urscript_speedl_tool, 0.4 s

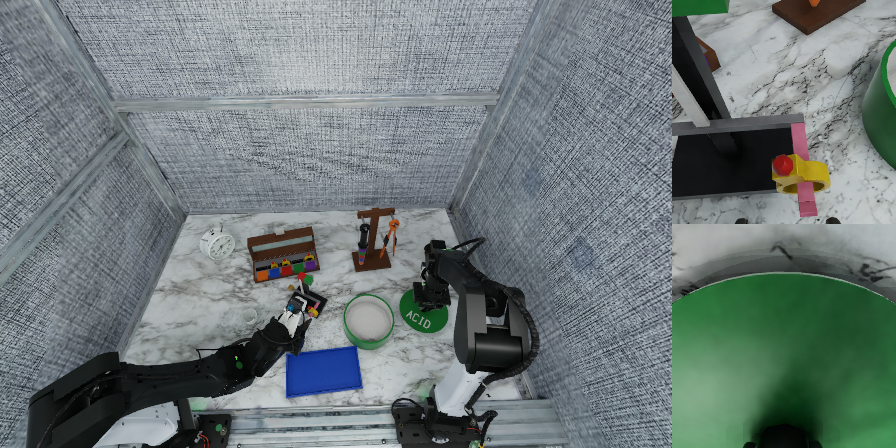R 266 812 360, 0 100 -4, 99 0 -11, 24. L -102 751 301, 44 49 75, 85 3 -52, 35. Camera 846, -1 76 66, 100 1 0

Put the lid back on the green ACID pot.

speedl(in_tool([-0.050, -0.106, -0.154, 0.28, -0.04, 0.08]), a=5) # right
rq_move(255) # right
speedl(in_tool([0.047, 0.012, -0.046, 0.01, -0.71, -0.06]), a=5) # left
rq_move(159) # left
